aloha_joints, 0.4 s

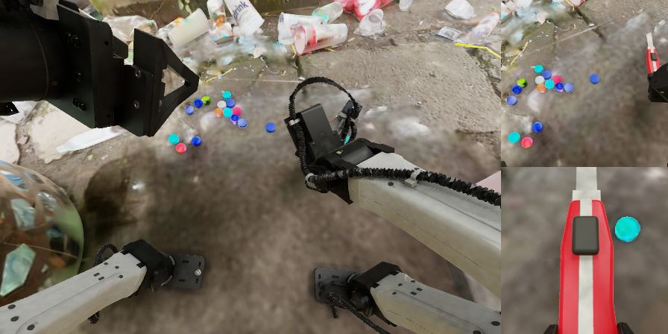R joints 32 82 44 -24 34 52, 315 -144 99, 63 -27 -73, -46 -89 -7, 35. L joints -26 66 105 -81 0 0, 222 121 410, 67 -33 -67, -44 -90 0, 94. Camera 57 -2 557, 38 7 -92, 9 -100 -4
[-0.455, 1.160, 1.841, -1.409, 0.000, 0.004, 1.00, 0.562, 1.424, 0.765, -0.419, 0.599, 0.911, 0.37]

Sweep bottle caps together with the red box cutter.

[-0.455, 1.157, 1.841, -1.408, 0.000, 0.004, 1.00, 0.469, 1.377, 0.682, -0.688, 0.752, 1.279, 0.00]
